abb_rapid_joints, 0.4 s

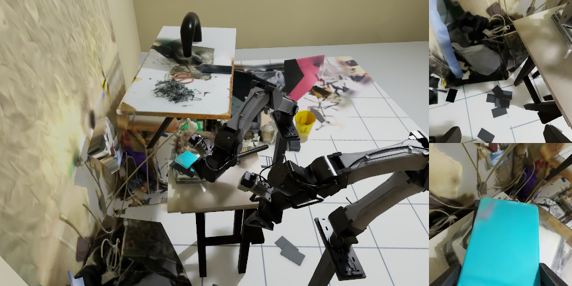R joints 48 144 124 -66 53 86, 430 -33 68, 61 -51 -60, -64 -77 1, 72. L joints 0 57 45 -37 16 16, 285 269 177, 64 -26 -72, -37 -93 1, 79. Camera 440 771 882, -7 -75 -66, -100 10 0
T_ROB_R: MoveAbsJ [47.9,144.3,123.9,-65.7,53.5,85.7], vmax, fine, tool0;
T_ROB_R: g_MoveTo 71.5;
T_ROB_L: MoveAbsJ [-0.1,56.6,45.3,-36.7,16.0,15.7], vmax, fine, tool0;
T_ROB_L: g_MoveTo 79.2;

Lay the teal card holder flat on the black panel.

T_ROB_R: MoveAbsJ [46.8,146.7,126.4,-65.9,53.1,86.0], vmax, fine, tool0;
T_ROB_R: g_MoveTo 54.0;
T_ROB_L: g_MoveTo 80.5;
